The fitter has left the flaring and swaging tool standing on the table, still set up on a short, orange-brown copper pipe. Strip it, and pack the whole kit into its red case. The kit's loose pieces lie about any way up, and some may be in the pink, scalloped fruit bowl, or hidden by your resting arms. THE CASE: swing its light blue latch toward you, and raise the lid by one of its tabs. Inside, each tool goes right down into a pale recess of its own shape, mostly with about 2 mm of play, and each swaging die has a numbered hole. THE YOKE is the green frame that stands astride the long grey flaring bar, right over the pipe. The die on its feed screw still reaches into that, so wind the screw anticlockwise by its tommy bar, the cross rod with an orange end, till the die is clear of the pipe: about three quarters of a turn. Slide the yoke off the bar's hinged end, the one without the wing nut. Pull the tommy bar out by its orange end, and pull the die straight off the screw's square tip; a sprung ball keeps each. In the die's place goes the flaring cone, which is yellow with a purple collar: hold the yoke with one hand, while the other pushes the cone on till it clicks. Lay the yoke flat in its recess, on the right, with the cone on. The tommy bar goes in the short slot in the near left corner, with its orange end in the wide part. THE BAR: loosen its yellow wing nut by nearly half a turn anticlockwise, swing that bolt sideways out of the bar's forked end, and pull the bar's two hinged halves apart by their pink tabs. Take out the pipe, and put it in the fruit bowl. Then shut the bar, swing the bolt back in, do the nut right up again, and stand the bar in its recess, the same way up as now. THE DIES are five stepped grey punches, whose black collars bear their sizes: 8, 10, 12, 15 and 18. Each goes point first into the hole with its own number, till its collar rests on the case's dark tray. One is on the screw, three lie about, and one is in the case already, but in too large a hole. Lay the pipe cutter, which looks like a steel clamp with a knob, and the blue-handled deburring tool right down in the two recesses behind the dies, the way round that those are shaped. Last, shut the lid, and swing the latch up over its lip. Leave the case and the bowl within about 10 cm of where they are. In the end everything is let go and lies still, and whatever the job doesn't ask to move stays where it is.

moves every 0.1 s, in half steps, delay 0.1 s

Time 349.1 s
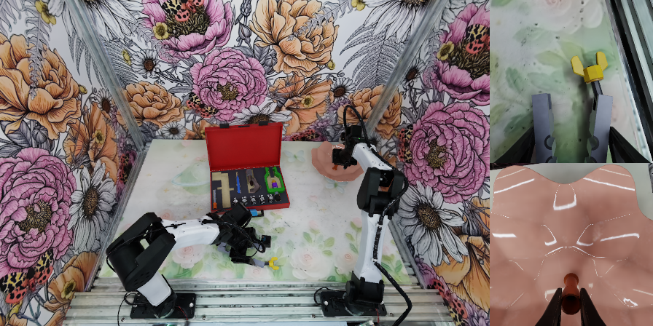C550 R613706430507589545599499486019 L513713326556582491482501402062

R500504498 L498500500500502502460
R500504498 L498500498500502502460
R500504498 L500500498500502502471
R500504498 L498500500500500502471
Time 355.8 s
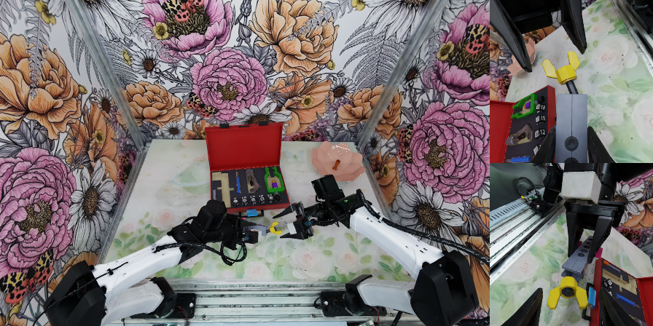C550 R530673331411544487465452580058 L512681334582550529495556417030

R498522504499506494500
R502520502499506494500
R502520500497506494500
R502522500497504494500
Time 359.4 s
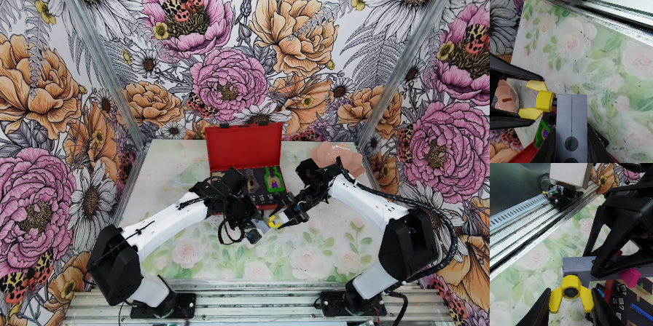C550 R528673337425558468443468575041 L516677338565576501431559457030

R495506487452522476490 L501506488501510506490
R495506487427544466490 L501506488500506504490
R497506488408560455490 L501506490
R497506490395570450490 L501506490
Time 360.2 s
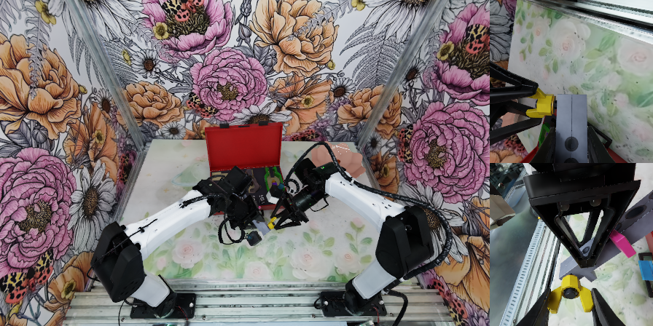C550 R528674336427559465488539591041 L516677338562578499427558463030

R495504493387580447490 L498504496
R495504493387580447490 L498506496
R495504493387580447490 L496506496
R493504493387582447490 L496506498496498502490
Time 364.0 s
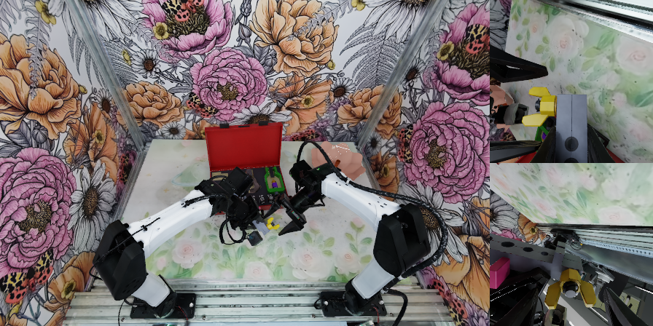C550 R526675334429558461569547444068 L516679338560580499426556461030

R509500495496500500500 L499490490
R512498487494498497500 L499490490
R527484495494498497500 L499490492
R542472507 L499492492
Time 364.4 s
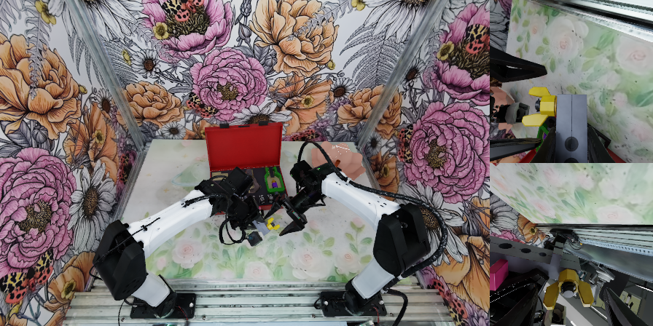C550 R527675333429558460569545443068 L516679338561579499426556463030

R547460526502500500500 L502490496498498498490
R547460531506500503500 L504488502498494496490
R532474516 L497486524495476493490
R518490498 L491484543489458489490
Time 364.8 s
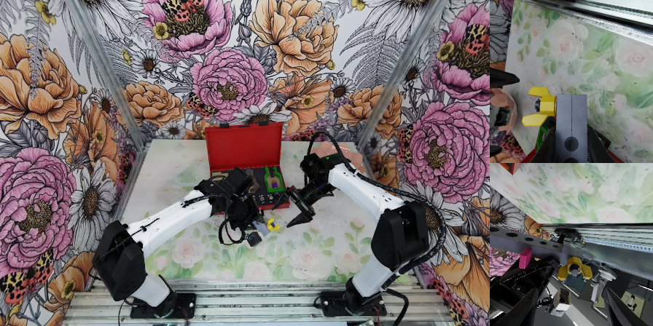C550 R533669339427558463566547441068 L516678337561579498427556462030

R509500489498494498500 L480482570482432484490
R505500491 L468482591476412479490
R503502492 L460482602474400479490
R503500494 L460482606474394479490
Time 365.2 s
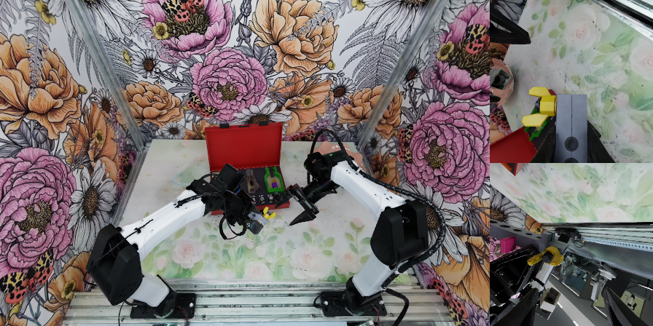C550 R535668340427557463566546441068 L512676345565575509446555437030

R502500496 L459480610474392477490
L457480614475390475490
L453484615477388475490
L450488617477386475490
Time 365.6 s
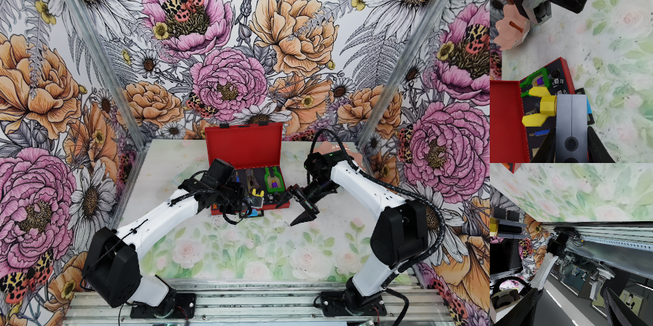C550 R535668339427557462567546442068 L506675358562573530489546412030

L450502619477384475490
L450514623477384475490
L448530625477382475490
L446534625479382475490
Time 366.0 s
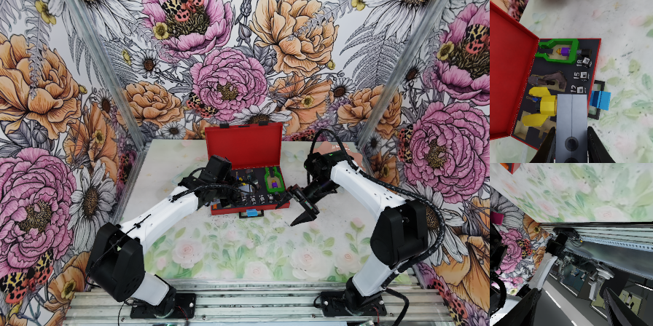C550 R535668339428558462568546443068 L499678370548575547538530413030

L444536622480382478490
L442540620480382478490
L442544618482382480490
L439550612480382482490
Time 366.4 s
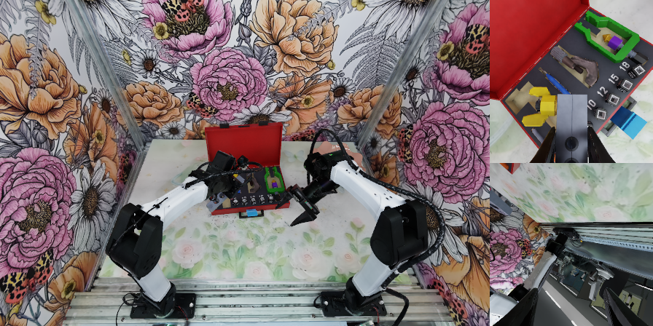C550 R535668339428558462568546443068 L493686384528580554579513440030

L441548614484388482490
L443546616488394483490
L442548588493414489490
L441554558496434496490
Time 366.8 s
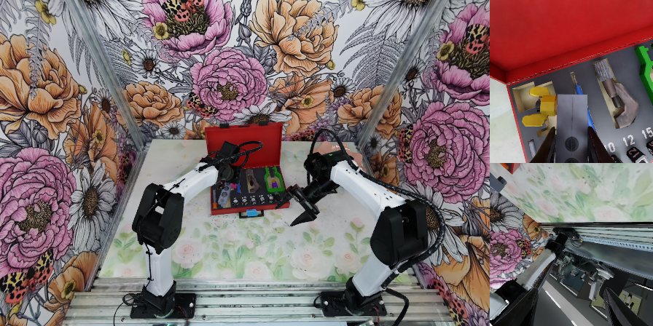C550 R535668339428558462568546443068 L488694401511584554599499483030

L445548526498454502490
L455536521501468506490
L466528516503476508490
L470526515503482510490
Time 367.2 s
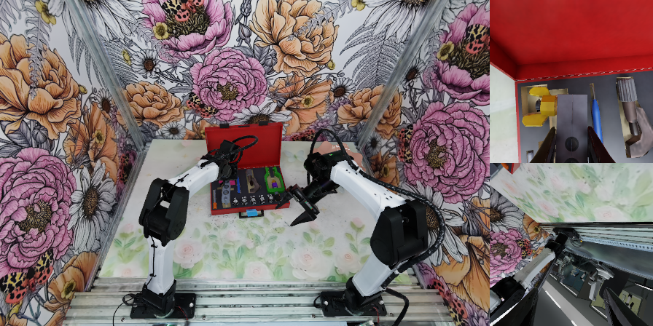C550 R535668339428558462568546443068 L484698404504585553600494501030

L472526515503484510490
L474526515503486510490
L474526513503486510490
L474524513503486510490
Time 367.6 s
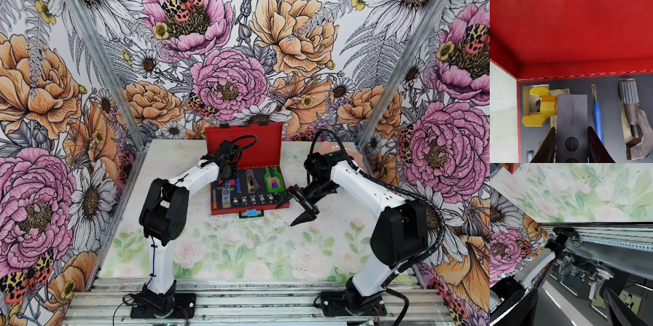C550 R535668339428558462568546443068 L484698404503585553600494503030

L477520511501488510490
L481512508501492506490
L487500507504494504490
L493494505
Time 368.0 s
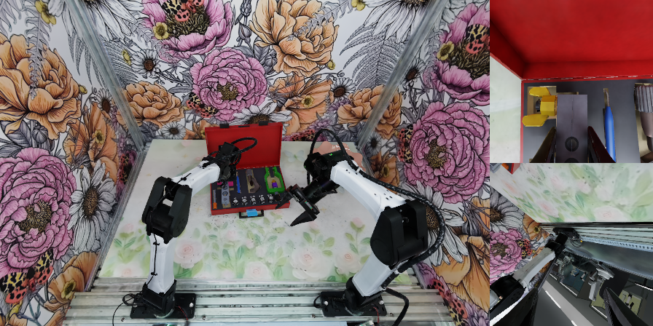C550 R535668339428558462568546443068 L481702405497585553600498508030

L500494502
L502496498
L502498496
L502496496
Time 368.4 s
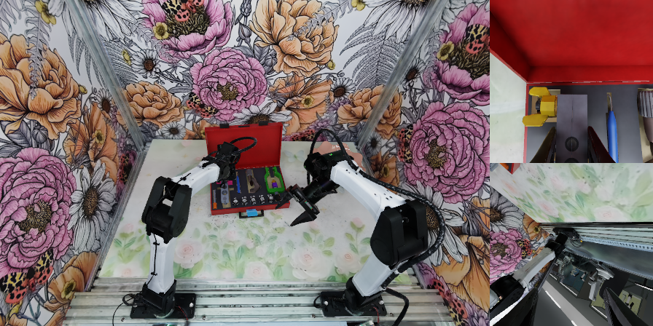C550 R535668339428558462568546443068 L480702406496584554600499509030

L502496498
L504494498
L504494498
L504494498
L502494500
L500496500
L502496500
L502496500
L502496500
L502496500
L502496500
L500500500
L498504502
L498506502500498498490
L498510502
L498510502
L498510502
L498508502
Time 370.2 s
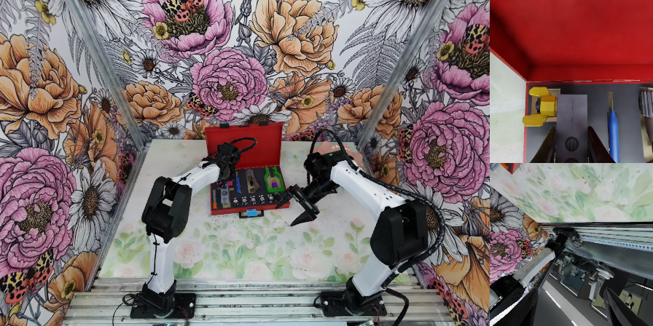C550 R535668339428558462568546443068 L480702406496584554600499509030

L498508502
L498508502
L498506502
L498504502
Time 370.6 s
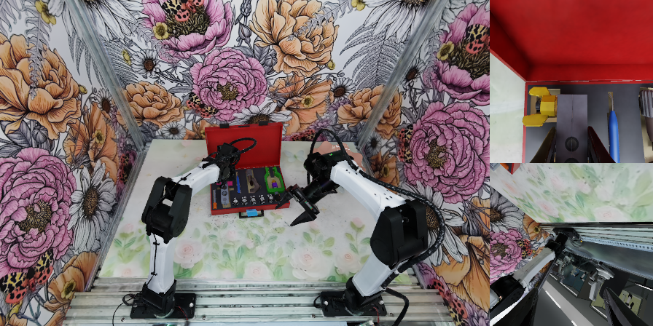C550 R535668339428558462568546443068 L480703406496584554600499509030

L498504500
L498506500
L500506498
L500504498
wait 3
L500508500500498500490
L500514500
L498520502
L498522502
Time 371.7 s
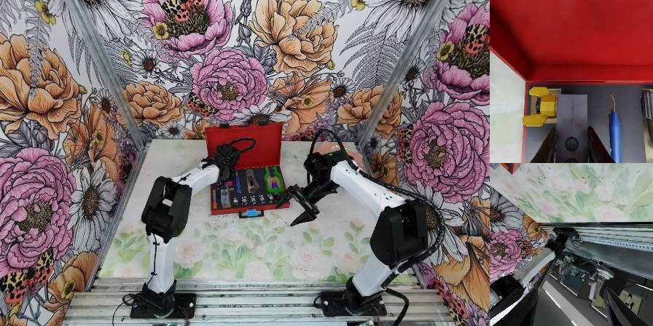C550 R535668339428558462568546443068 L480704406496584554599498510030

L498518504
L504518500
L508516497
L511518493
